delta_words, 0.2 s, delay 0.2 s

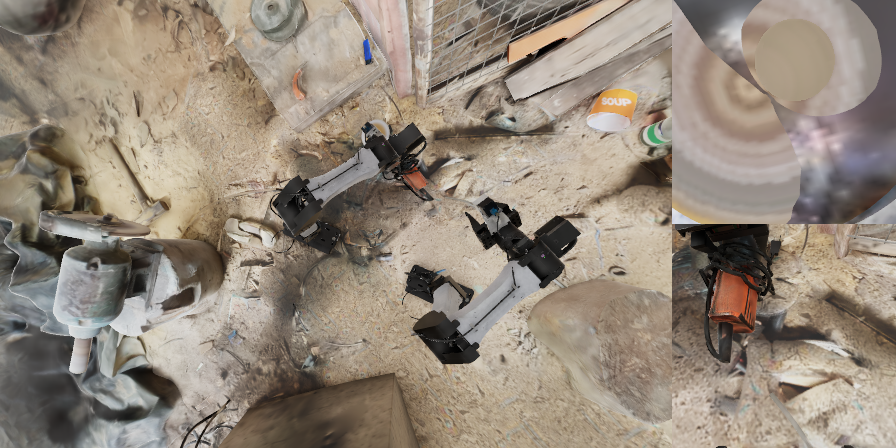R 174 901 16, -48 64 60, 78 1 62, 50. L -39 1041 193, 6 98 21, 75 -19 64, 54. Camera 1118, -21 98 -2, 98 21 0

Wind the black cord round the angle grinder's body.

R right 0 tipaway 0 close 1 L left 26 down 7 near 19 tipnear 4 tipleft 6 close 41
